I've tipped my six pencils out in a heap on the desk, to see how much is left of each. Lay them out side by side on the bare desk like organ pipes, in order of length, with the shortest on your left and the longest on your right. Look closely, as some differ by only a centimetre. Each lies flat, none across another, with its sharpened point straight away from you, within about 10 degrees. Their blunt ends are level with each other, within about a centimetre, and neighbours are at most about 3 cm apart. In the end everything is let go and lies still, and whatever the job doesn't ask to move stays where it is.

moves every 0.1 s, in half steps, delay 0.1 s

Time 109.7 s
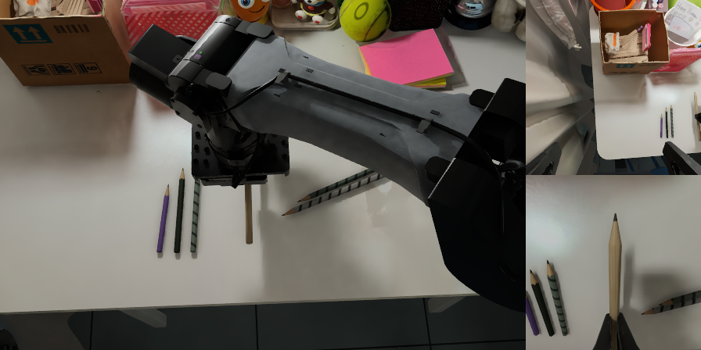C569 R484669313500600500600500500007 L411602323503588547600499496094

R494538498500508496500
R496538496500504496500
R500542494
R502544494500502494500
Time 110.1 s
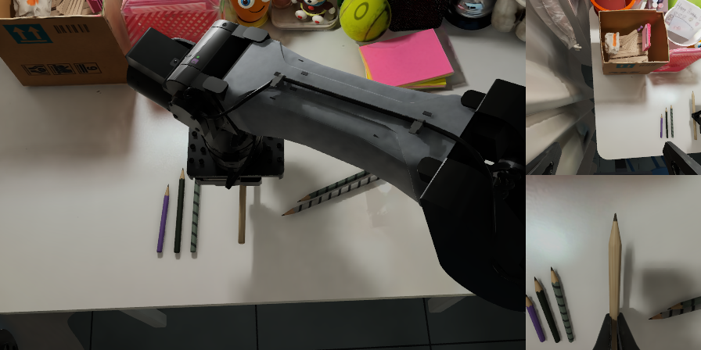C569 R483670313499600500600501498007 L411602323503588547600499496094

R502540494500502494500
R502534494500502494500
R502530494500502494500
R503528492498502494500
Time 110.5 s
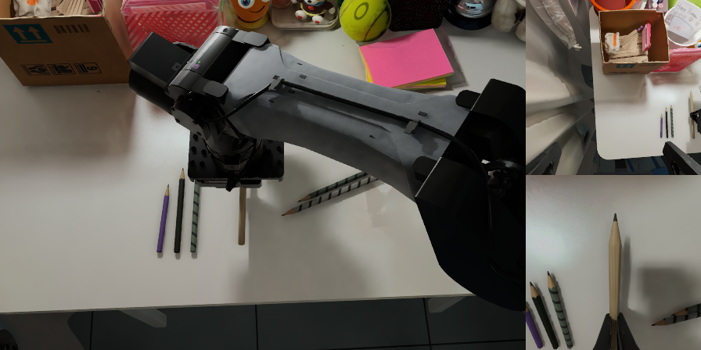C569 R483672314499600501600501497007 L411602323503588547600499496094

R503528492498502494500
R503528492498502494500
R503526492498502494500
R504516494
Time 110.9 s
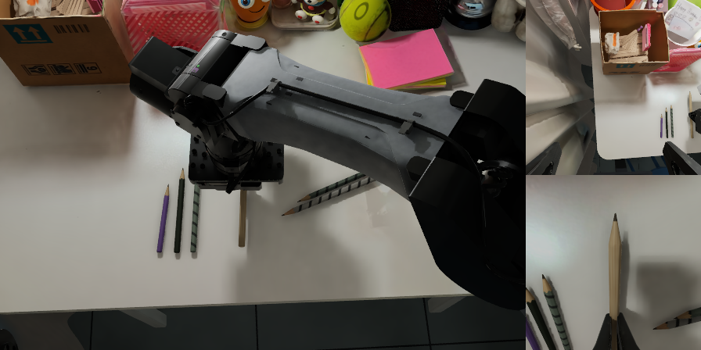C569 R483675313501600499600499496007 L411602323503588547600499496094

R502506498
hold
R500496504
R500496504
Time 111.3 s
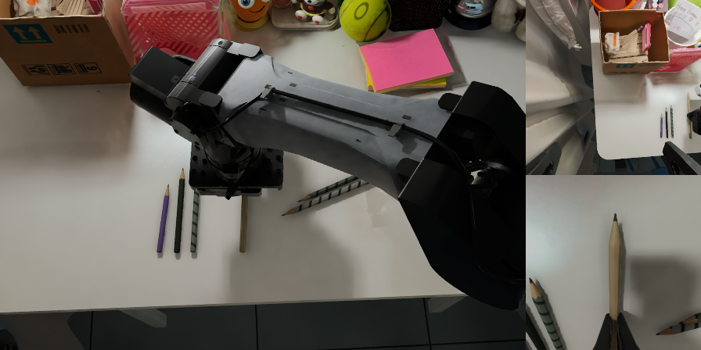C569 R483676312502600499600498496007 L411602323503588547600499496094

R502496504
R502496504
R500496502
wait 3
R502500502
R504504502
R504508502
R502512500
R502510502
R502508502
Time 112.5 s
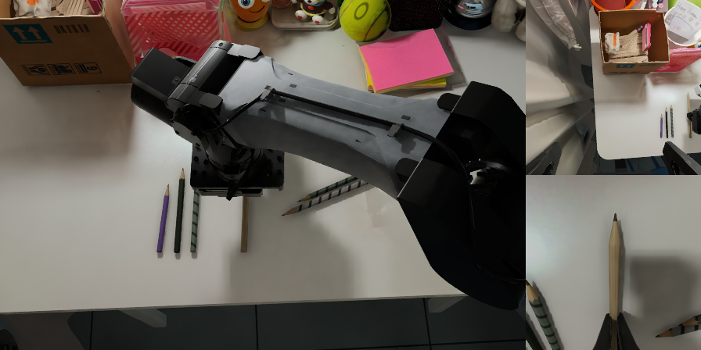C569 R484677312502600499600498496007 L411602323503588547600499496094

R502506502500498500514
R502506502500498500510
R502506500500500500505
R502506502
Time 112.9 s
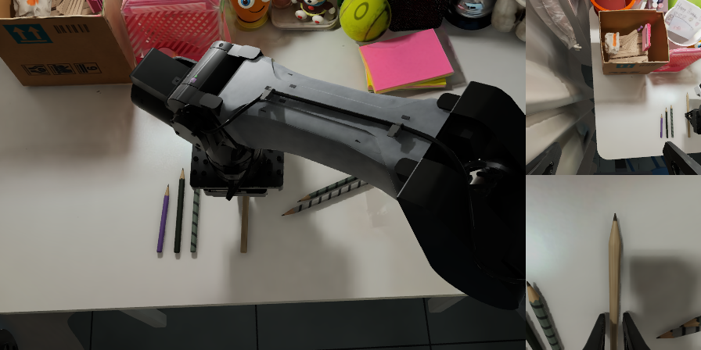C569 R483677312501600499600499496017 L411602323503588547600499496094

R504506500
R502502500
hold
R500490500
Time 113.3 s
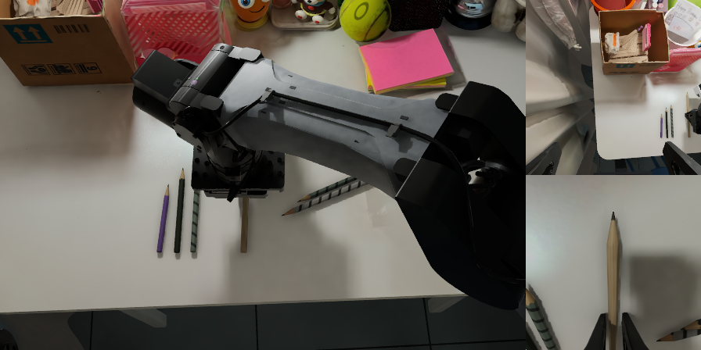C569 R484677312502600499600498496016 L411602323503588547600499496094

R500482502
R500462500
R500442500
R498444500502456500500
R498454502502414502500
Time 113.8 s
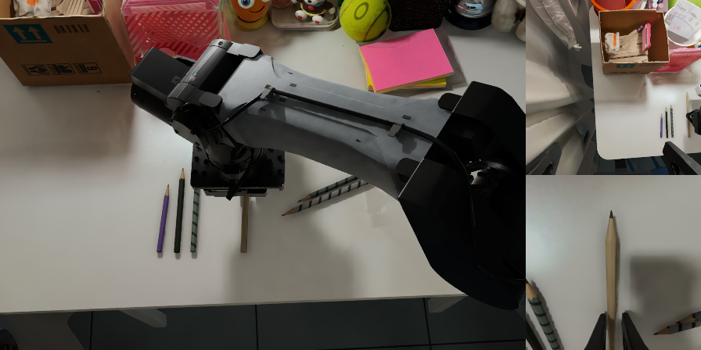C569 R484675312502600499600498498016 L411602323503588547600499496094

R502466500500378500500
R500468500500360502500
R496468502500352504500
R494470502500348504500
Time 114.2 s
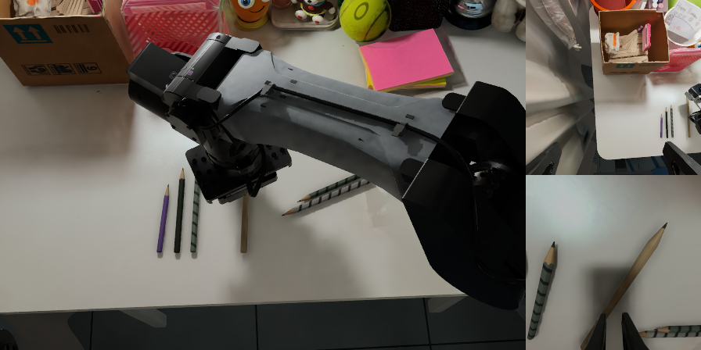C569 R485674312504600499583497556016 L411602323503588547600499496094

R510460505500370506500
R527452508500396506500
R551440509500416506500
R569430516502430508500
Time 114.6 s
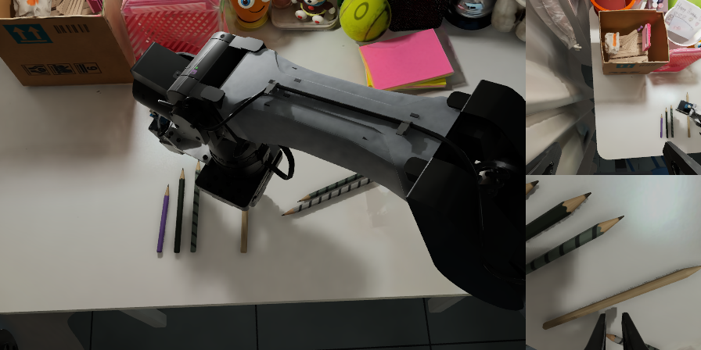C569 R488673312505600499540499592016 L411602323503588547600499496094

R553436513502448508500
R553444513502450508500
R557454510500446508500
R575464507498440506500
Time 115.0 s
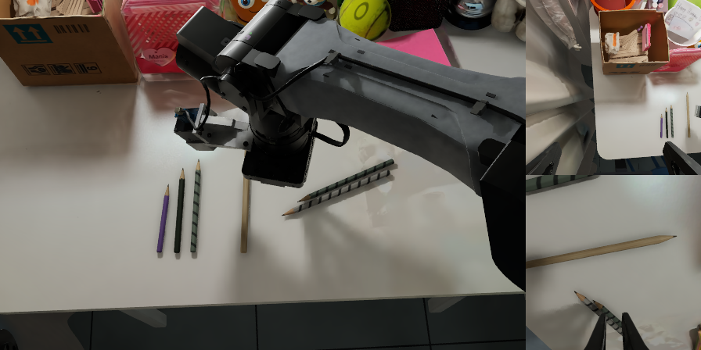C569 R499667315504600500516499599016 L411602323503588547600499496094

R579464513500438508500
R571470518503440510500
R559476514503444510500
R543482509503450510500
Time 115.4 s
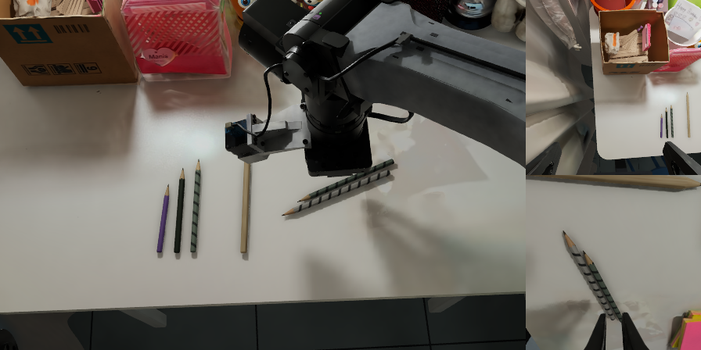C569 R513665317505600499491501600016 L411602323503588547600499496094

R522484507503464510500
R516482505503464510500
R512482505503464510500
R516482503502464508500
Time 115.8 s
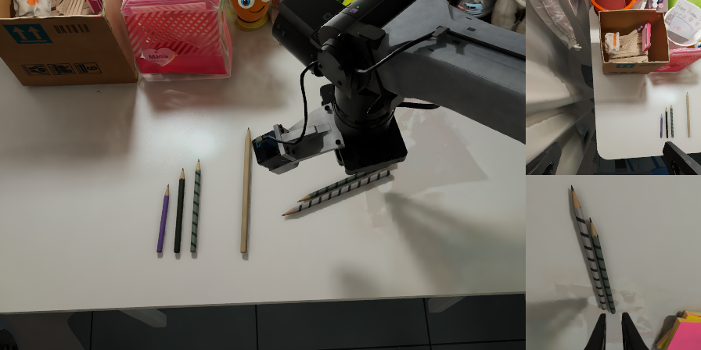C569 R518666318504600500473501596016 L411602323503588547600499496094

R514482503502470508500
R506486502502480508500
R498490500502488508500
R494494498502494508500
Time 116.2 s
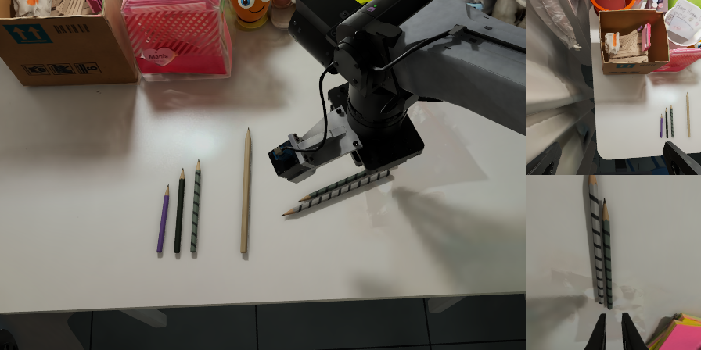C569 R521667319503600500463501593016 L411602323503588547600499496094

R494498498502496508500
R494496498500498508500
R494490498500498506500
R492486500500500506500
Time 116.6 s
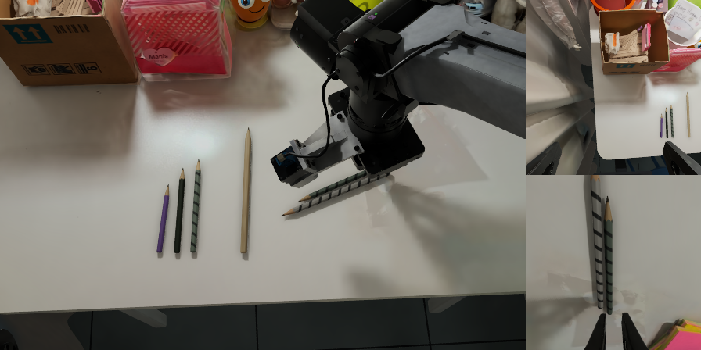C569 R521669319503600501462501592016 L411602323503588547600499496094

R494486498500500506500
R494486498500500506500
R494486498500500506500
R494486498500500506500
R496486498
R496488498
R498492498
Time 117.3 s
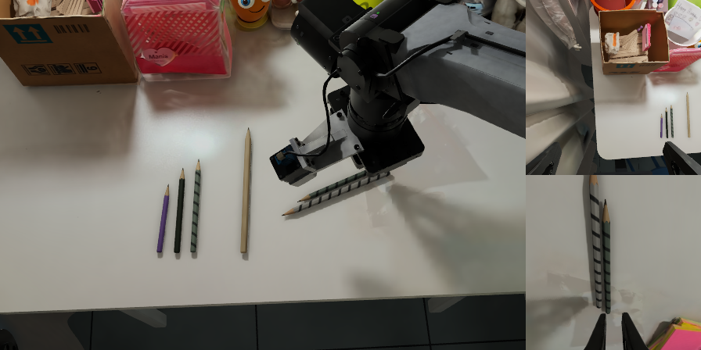C569 R520667319501600502461499592016 L411602323503588547600499496094

hold
hold
hold
hold
